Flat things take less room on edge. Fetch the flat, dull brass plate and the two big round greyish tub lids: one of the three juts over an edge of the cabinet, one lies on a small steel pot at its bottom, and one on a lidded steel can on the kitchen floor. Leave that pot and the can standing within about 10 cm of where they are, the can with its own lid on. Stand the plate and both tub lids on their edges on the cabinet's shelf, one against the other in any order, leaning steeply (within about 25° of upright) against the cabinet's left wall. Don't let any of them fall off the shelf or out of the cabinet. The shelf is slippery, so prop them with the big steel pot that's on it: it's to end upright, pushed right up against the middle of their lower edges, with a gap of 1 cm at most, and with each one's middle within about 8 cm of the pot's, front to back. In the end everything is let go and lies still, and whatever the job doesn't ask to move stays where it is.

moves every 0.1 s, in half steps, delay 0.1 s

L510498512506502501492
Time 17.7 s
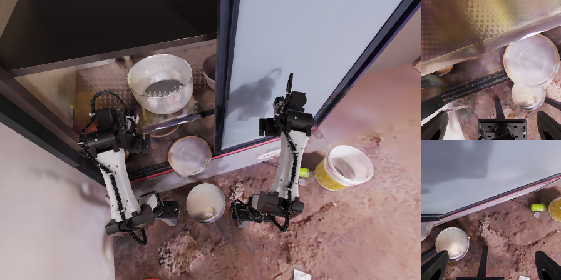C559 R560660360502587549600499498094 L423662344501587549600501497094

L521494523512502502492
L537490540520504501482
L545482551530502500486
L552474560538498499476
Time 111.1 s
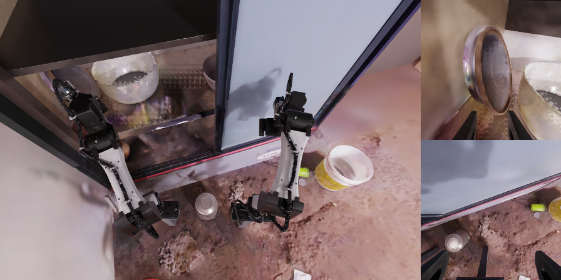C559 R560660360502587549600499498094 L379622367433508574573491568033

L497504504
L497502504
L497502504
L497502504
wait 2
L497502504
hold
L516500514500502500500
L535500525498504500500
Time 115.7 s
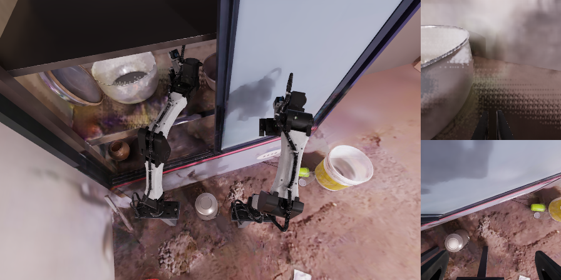C559 R560660360502587549600499498094 L447643436438516577578501563010

L462516537500492502500
L463520535498494502500
L473524533495496503500
L478524525495498503500
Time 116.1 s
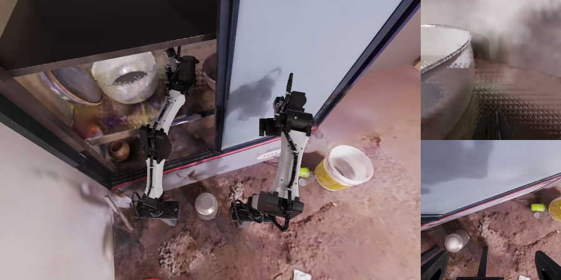C559 R560660360502587549600499498094 L441644440434515574575499567010

L483524522493500503500
L481520521495500503500
L480520523495500503500
L479522523493502503500
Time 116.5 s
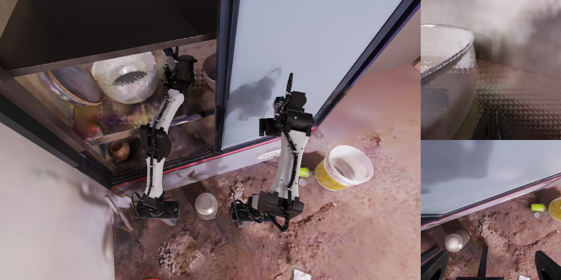C559 R560660360502587549600499498094 L439644441433515573574499568010

L482522524493502503500
L489520521493502503500
L495520518495504503500
L500522516493504503500
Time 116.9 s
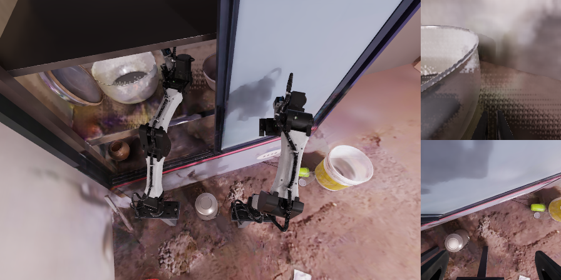C559 R560660360502587549600499498094 L436644442432514572572500569010

L500524516493504503500
L498526516493504503500
L498524514494504501500
L499520510494502501500
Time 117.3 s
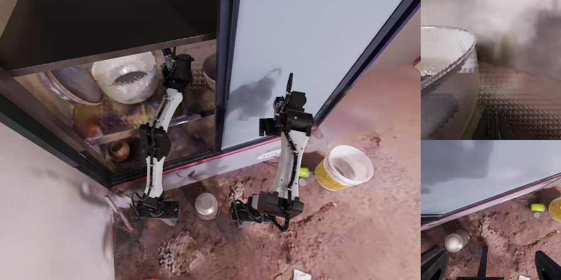C559 R560660360502587549600499498094 L436644443432514572573500568010

L499518506
L501512504
L502506500
hold
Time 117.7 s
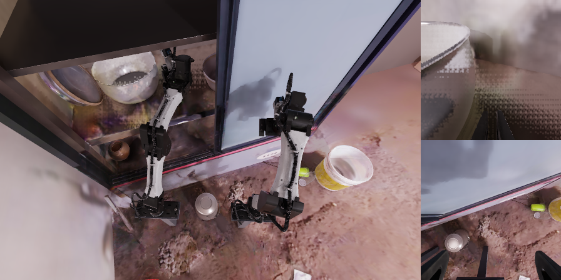C559 R560660360502587549600499498094 L436647444433515573574502568010

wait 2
L491500493
L482500487
L470500482
L463490477
L458456468510500497500
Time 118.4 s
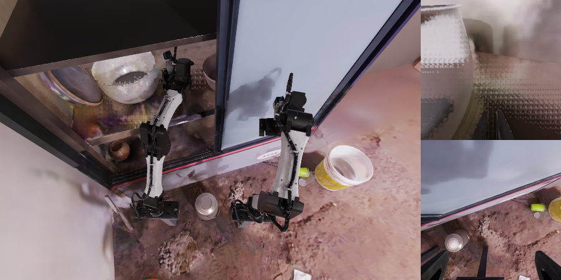C559 R560660360502587549600499498094 L434655445433520571574508567010

L457426460521500495500
L454426457521500495500
L455432459521502497500
L455436461519500497500
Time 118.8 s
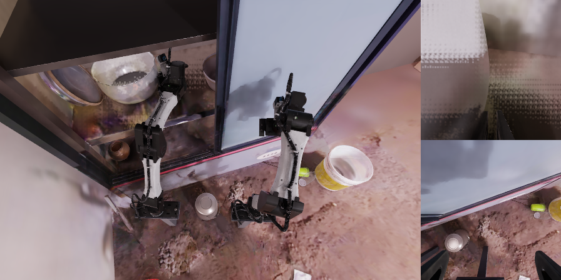C559 R560660360502587549600499498094 L428656442433521572574509566010

L447434462519498497500
L439434461519496497500
L439432459521494497500
L451432463521494497500
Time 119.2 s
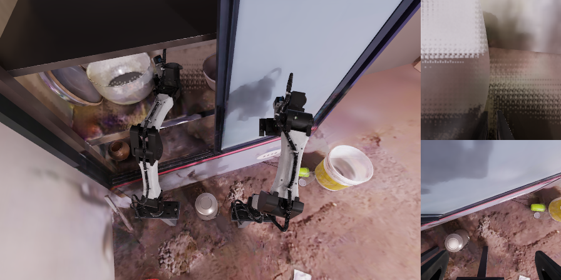C559 R560660360502587549600499498094 L423656439435522573576509565010

L457430464521494497500
L463430464520494499500
L461432462520494499500
L463432464520494499500
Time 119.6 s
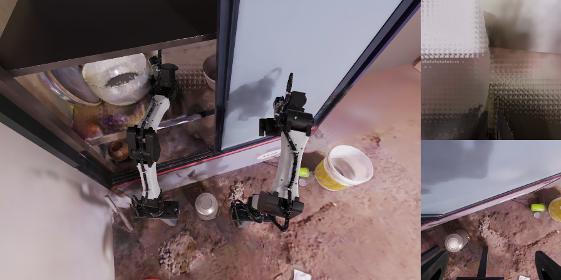C559 R560660360502587549600499498094 L421656438436522573576508564010

L459432464520492499500
L459432464520492499500
L457432462520492499500
L459430462520490499500
